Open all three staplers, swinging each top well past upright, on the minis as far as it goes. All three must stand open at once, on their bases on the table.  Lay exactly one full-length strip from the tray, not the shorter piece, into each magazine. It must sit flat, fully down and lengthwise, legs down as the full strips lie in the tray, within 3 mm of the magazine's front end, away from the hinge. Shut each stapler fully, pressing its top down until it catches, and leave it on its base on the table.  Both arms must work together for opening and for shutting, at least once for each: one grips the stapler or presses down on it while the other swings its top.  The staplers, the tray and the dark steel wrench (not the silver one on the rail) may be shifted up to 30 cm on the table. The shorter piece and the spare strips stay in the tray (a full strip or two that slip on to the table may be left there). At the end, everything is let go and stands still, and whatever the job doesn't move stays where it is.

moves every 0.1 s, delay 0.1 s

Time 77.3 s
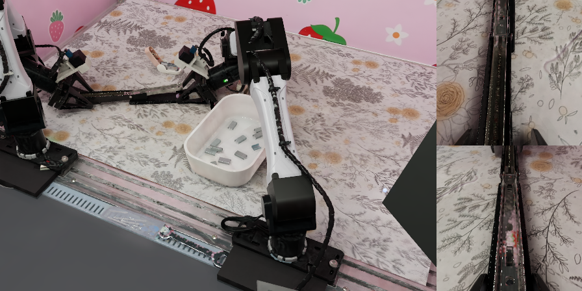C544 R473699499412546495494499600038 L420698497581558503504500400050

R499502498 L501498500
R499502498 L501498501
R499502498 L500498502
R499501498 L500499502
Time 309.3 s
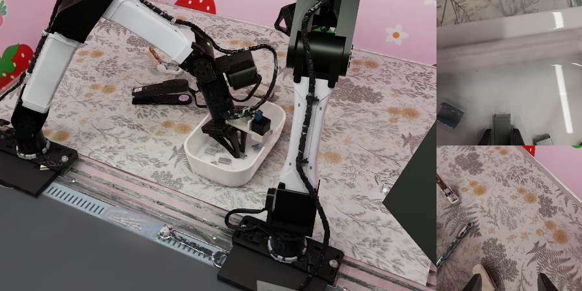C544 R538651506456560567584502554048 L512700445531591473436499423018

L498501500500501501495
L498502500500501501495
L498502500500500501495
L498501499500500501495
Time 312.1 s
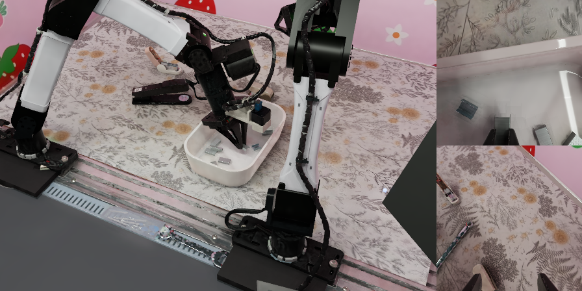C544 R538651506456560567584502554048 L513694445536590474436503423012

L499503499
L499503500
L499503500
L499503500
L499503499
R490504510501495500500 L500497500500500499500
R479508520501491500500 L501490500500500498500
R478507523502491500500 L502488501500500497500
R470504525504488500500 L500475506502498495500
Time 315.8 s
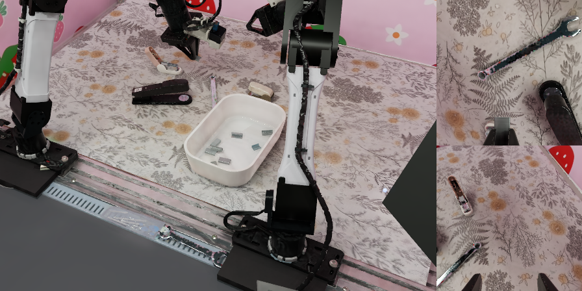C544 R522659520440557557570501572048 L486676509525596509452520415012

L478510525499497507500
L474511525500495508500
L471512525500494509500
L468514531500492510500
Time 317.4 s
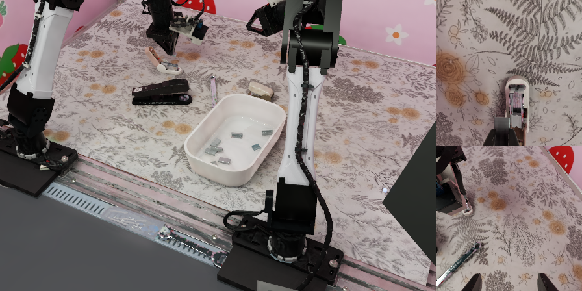C544 R522659520440557557570501572048 L469688534509599510468513406012

L491509497500499505500
L491510497500499505500
L490510495499499505500
L489509495498499505500
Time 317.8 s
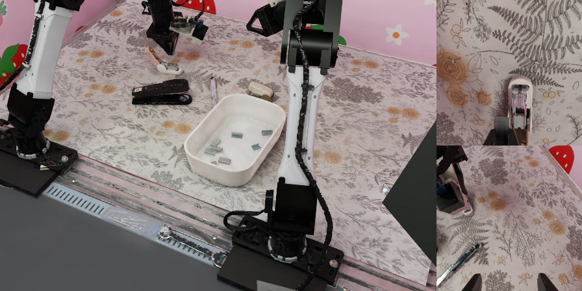C544 R522659520440557557570501572048 L469689535509599511468514406012

L489508495498499505500
L490508495498499505500
L490508495498499505500
L491507495498499504500
L493505496499499504500
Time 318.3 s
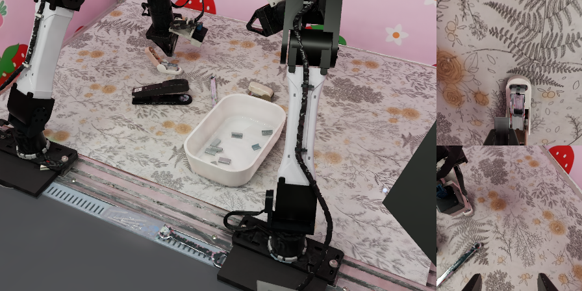C544 R522659520440557557570501572048 L468690534507599511468513406012

L495502497
L497500498
L498500499
hold
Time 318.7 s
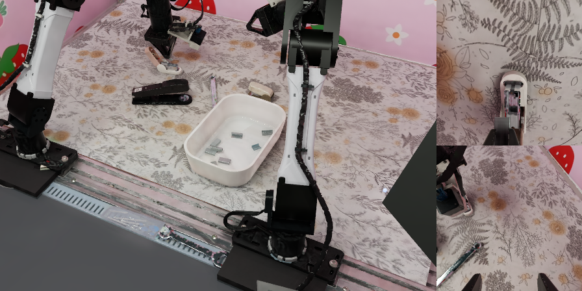C544 R522659520440557557570501572048 L467691534505599511468512406012

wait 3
L502503499
L504506499
L505508499
L506506500
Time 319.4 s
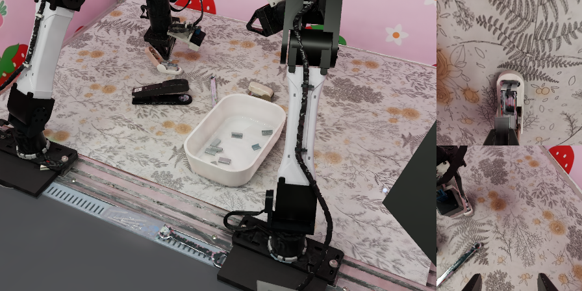C544 R522659520440557557570501572048 L466692533504599510469510406012

L506506501
L506507502
L505507503
L504507503
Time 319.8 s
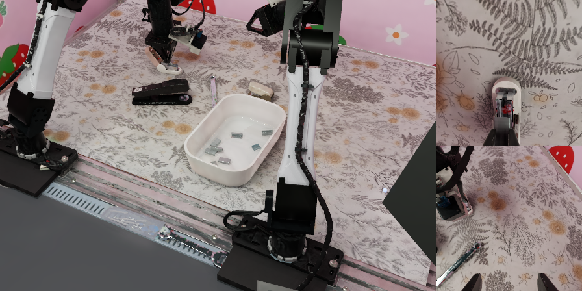C544 R522659520440557557570501572048 L467694532503600509469510405012

L504504503
L504502503
L504501503
L504501503
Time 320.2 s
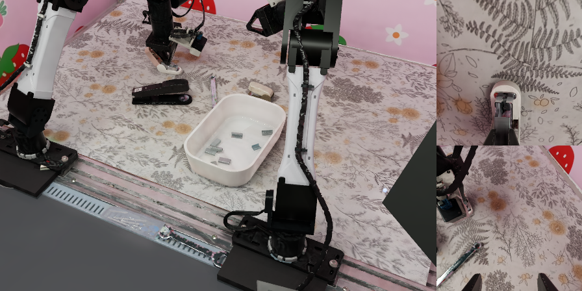C544 R522659520440557557570501572048 L467695532503600509469510405012

L503501503
L502501502
hold
hold
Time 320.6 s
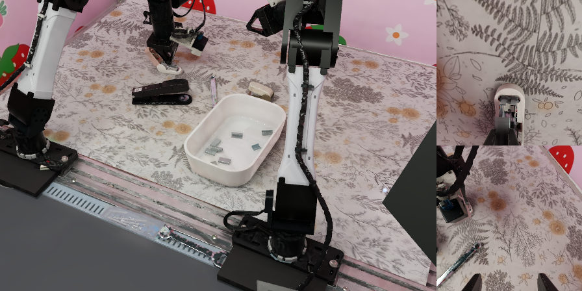C544 R522659520440557557570501572048 L468695533504599510469511406012

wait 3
L500500498
L501500497499500500500
L500500495498500500500
L499499495
L499499494497499500500
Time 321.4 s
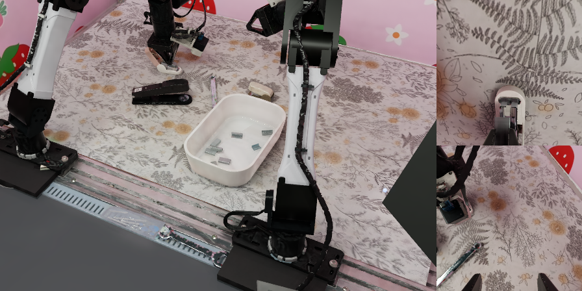C544 R522659520440557557570501572048 L468695533504599511469511406012

L498500493496499500500
L498500494497499500500
L498499495
L499499495
L498499495
L498499495
L499499495
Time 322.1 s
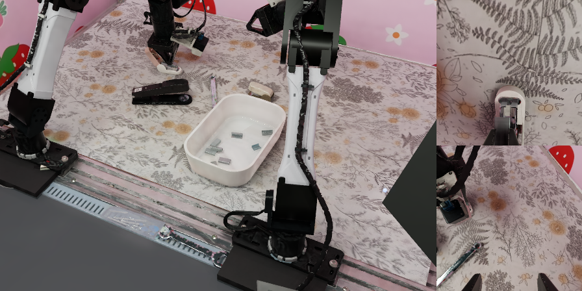C544 R522659520440557557570501572048 L468696533504599510470511405012

L500500496
L501500497
L502500498499500499500
L504500499499500498500
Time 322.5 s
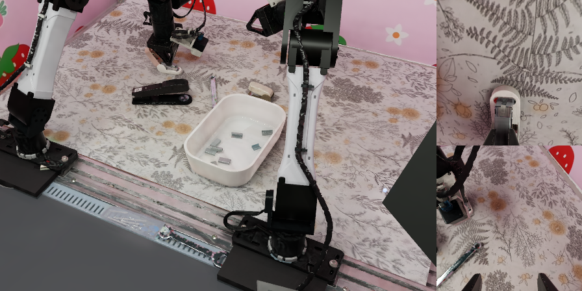C544 R522659520440557557570501572048 L468696532504600509470510405012

L505501499
L506501499499501497500
L506501499499501496500
L507501499499501496500
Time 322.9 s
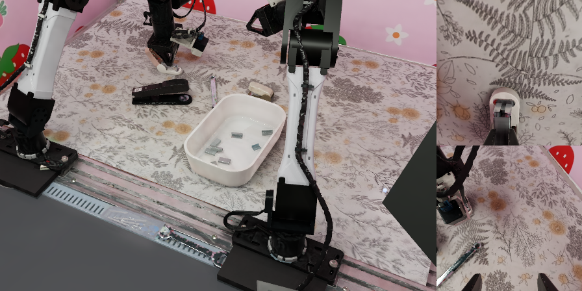C544 R522659520440557557570501572048 L468696531505600508470509405012

L506500500499500497500
L505499502
L505499502
L504499502
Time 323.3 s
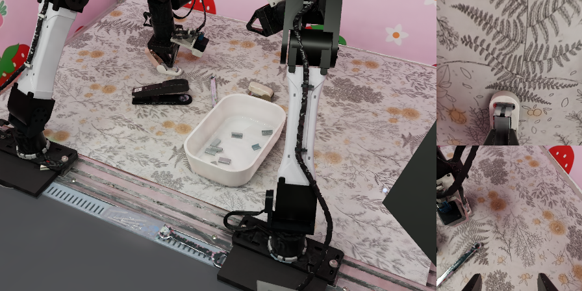C544 R522659520440557557570501572048 L469696530506600506470507405012

L504499503
L504499503
L504499503
L504499503
L504498503
